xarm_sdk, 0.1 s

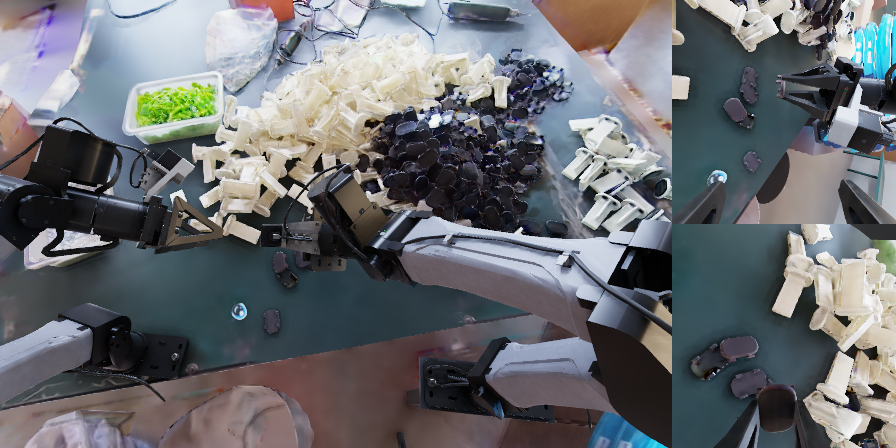R 211 13 93, 32 63 -71, 90 3 43, 27. L 164 149 178, 14 -80 -59, -20 -60 77, 82. Camera -50 -91 632, 48 8 -87, 9 -99 -4
right.set_servo_cartesian([211.4, 13.2, 93.1, 148.6, -34.0, 110.9])
right.set_gripper_position(251)
left.set_servo_cartesian([164.3, 149.4, 178.0, 127.4, -14.2, -0.9])
left.set_gripper_position(755)

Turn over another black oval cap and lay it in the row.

right.set_servo_cartesian([214.4, 22.7, 134.1, 133.6, -46.1, 129.8])
right.set_gripper_position(157)
left.set_servo_cartesian([188.8, 128.7, 188.3, 114.8, -23.7, -3.3])
left.set_gripper_position(763)
